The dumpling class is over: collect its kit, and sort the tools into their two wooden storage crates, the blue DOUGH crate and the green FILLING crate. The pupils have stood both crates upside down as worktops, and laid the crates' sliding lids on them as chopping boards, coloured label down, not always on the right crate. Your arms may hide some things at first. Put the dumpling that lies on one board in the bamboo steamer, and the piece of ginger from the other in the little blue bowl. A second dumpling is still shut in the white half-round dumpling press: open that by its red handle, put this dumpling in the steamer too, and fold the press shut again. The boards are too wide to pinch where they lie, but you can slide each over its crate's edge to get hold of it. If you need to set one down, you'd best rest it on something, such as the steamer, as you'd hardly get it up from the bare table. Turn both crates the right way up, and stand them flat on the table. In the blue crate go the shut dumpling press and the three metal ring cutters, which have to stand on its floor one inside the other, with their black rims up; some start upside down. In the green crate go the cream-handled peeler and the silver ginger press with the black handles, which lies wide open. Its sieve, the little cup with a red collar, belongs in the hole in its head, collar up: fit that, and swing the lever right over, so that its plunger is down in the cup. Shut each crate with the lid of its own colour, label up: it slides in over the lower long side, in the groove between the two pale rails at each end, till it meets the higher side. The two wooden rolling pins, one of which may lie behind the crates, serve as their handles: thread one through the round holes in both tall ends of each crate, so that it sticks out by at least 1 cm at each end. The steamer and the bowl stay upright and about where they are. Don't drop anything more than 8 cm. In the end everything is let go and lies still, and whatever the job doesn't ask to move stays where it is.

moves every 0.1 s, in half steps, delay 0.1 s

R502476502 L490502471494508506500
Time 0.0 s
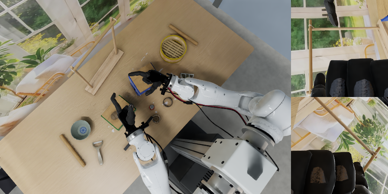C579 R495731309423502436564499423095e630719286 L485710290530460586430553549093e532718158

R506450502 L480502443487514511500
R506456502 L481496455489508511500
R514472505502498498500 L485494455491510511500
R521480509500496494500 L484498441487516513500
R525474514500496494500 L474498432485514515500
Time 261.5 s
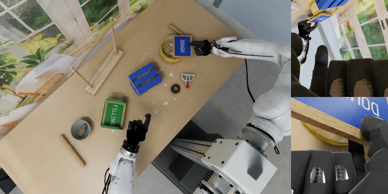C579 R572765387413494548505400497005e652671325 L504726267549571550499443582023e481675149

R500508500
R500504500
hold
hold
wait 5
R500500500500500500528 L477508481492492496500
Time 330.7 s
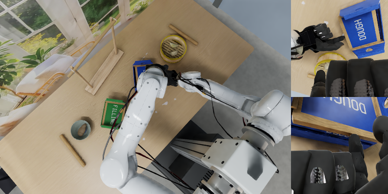C579 R522764340415493551507400498024e632720280 L524714313548581466471551581088e480672221

R482500497
R484500497
R488500497
R492500497
R496500498
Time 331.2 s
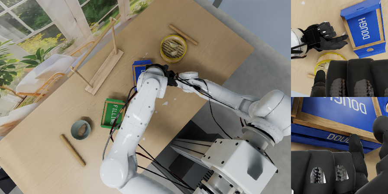C579 R519764339415493552507400498024e633720281 L524714313548581466471551581088e479673220

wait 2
R524486500502494498500 L498508494508514504500
R550472499504490498500 L499514490515526509500
R554460499510480495500 L499518484519530509500
R545458493514470493500 L503518482519532509500
R538458498519470491500 L501518480519532509500
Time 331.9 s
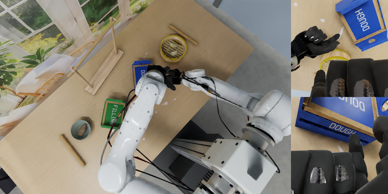C579 R528758338408494538504400493024e640716284 L522717311535588469485538591088e477674215

R538466504519474487500 L503518480519532509500
R539476520521482483500 L501518480519532509500
R542484537523490479500 L503518480519532509500
R545492547526494476500 L503518482519530509500
R547494553526498474500 L503518480519530509500
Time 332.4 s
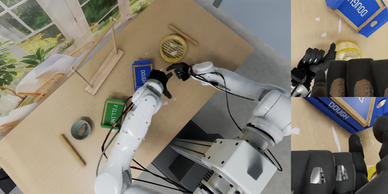C579 R538753344403504524489404474024e650709292 L522722308519596478510520597088e474676207

R528496534515500485500 L503510486512518507500
R526494534517500485500 L505510486512520507500
R539496547523498477500e516470535 L505512486518528507500
R526496532517498485500e514472533 L503512484510518505500
R528498532517498485500 L503512486510518505500
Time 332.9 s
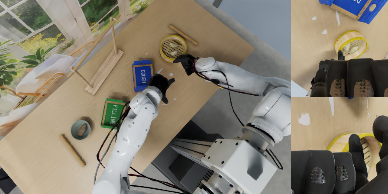C579 R547752354405516525474413458024e653703298 L521725305509599487527510596088e473677201

R539502543521500477500 L505512486518528507500
R530500534515500483500 L501512486510518505500
R528500532515500485500 L505512484510518505500
R541500547523500477500e508470531 L505512486517528509500
R530500534515500483500e506472528 L503512484510518505500
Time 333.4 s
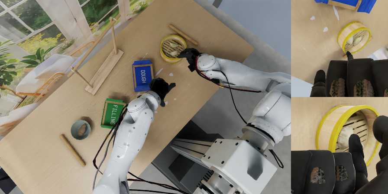C579 R556753364409528529460427444024e654699303 L521727303501600500546500589088e472677197

R528500532515498483500 L503512486510518505500
R539500545521498477500 L501512486517528509500
R530500534515500483500 L501512486510518505500
R530500534515500483500 L497514488510516505500
R541500547523500477500 L495516488517526509500
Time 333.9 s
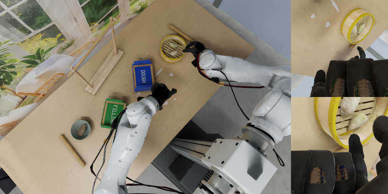C579 R563752373413537533451443434024e655694308 L522730300496599512562493578088e472677193

R532500534517500483500 L495516488510516505500
R530504532515500483500e499480520 L495514490510516505500
R539502547522500475500e494480524 L495514488517526509500
R545510555526500472500 L491520483519528511500
R541518549524502471500 L491520485517528509500
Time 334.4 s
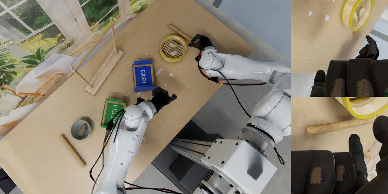C579 R573753384421546541442468425024e653692311 L522733297493596528579488561088e471676191

R535532544520504469500 L491520483517530509500
R529538542518506469500 L489520485519530511500
R524546538514506471500 L491520485517526509500
R516546529512506475500 L493516488513522509500e502506496
R513540523509506479500 L495512490512518507500
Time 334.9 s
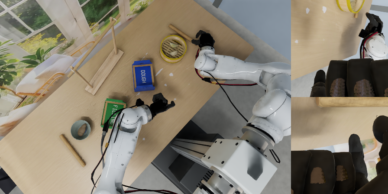C579 R580762394437557553434496425024e646698312 L521738293495590544592488536088e471675191

R507534516505506484505 L496506496506508502500
R505528512503506488505 L496504498
R503522510503504490500
R503518508503502492500
R502514506503502492500
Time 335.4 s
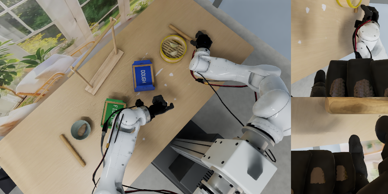C579 R581769397445562557431506427028e638703312 L520738293495588547594488532088e471676190

R502514506502502494500
R502514506502502494500
R504514506502504494500
R502510504502502494500
R502504502
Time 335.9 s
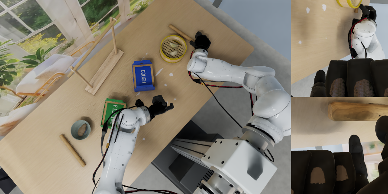C579 R581773398450563559431511429028e634705311 L520738293495588547594488532088e471676190

hold
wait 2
R506500504
R512502507
R508512506
R502520506
